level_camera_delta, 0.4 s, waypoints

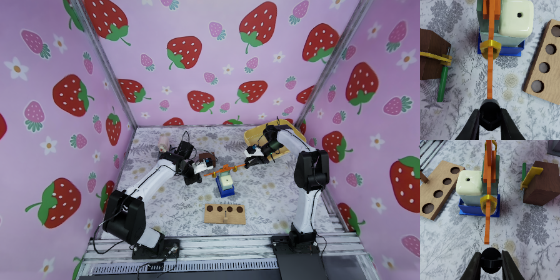R 201 771 490, -71 67 -22, -32 -2 95, 23. L -55 771 403, 44 89 14, 31 0 -95, 23. Camera 911, 0 77 64, 100 0 0

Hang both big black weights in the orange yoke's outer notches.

R497490493497502503490 L506492502500501497489
